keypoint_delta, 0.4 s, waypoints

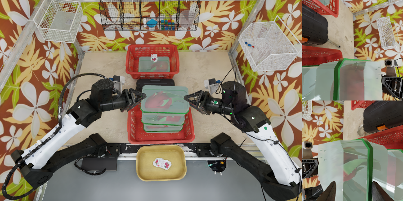R 157 604 339, -77 45 45, 50 86 0, 49. L -51 602 350, 82 42 39, 47 -88 -4, 47. Camera 887, -1 87 49, 100 1 0

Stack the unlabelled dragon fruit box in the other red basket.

R495511496502501499495495496 L498514495497504500503496496
